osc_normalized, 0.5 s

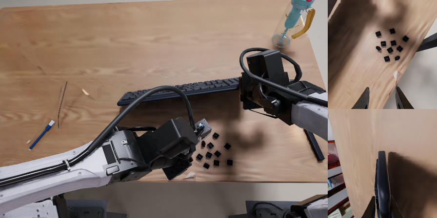R 368 -203 121, 63 4 -77, -77 -9 -63, 18. L 163 -17 132, 28 -44 -86, -85 -52 -1, 36. Camera 1 -1 720, 44 5 -90, 1 -100 -6

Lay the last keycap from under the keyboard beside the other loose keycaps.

[-0.120, -0.012, -0.154, 0.031, -0.333, 0.005, 0.71, -0.006, 0.001, -0.001, 0.000, 0.000, 0.000, 0.18]
